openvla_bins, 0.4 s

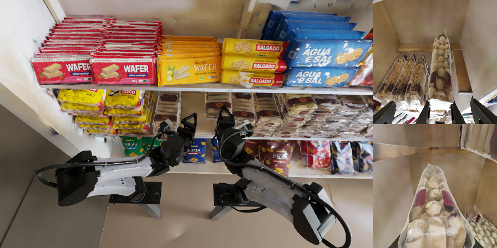R 156 -49 769, 4 -83 56, -2 56 83, 51. L 29 -5 748, 42 -72 55, 6 -58 -81, 88. Camera 852, 2 -55 -84

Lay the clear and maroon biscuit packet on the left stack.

105 126 133 127 125 119 124 142 112 139 128 128 128 241
